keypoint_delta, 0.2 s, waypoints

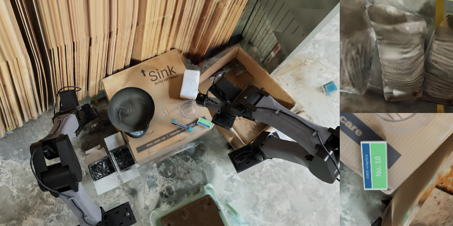R 180 955 239, -15 99 6, 40 0 92, 60. L -358 1101 267, -10 96 25, 82 -6 57, 59. Camera 1243, 0 97 25, 100 0 0

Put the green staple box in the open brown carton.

R490495486495498509493497500 L498499500500500499507501505
